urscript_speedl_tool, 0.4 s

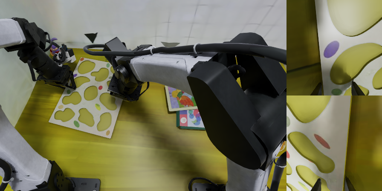R -92 530 256, -34 94 7, 92 34 -20, 31. L -290 531 299, 21 98 -7, 95 -22 -21, 40. Camera 549, -1 90 44, 100 1 0

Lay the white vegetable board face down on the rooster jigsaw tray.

speedl(in_tool([0.003, -0.026, -0.043, 0.03, 0.00, -0.02]), a=5) # right
rq_move(168) # right
speedl(in_tool([0.006, 0.026, -0.035, -0.07, 0.04, 0.02]), a=5) # left
rq_move(143) # left
